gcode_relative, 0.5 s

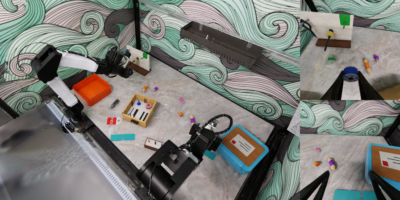R 381 -288 114, 91 13 -39, 13 -99 -4, 95. L 394 288 133, 77 7 -64, 13 -99 5, 34. Camera -96 -360 821, 46 44 -77, 69 -72 0

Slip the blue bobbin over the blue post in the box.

T2 G91 G1 X-25.6 Y-57.3 Z5.2 A-4.0 B18.8 C1.6 S27.9
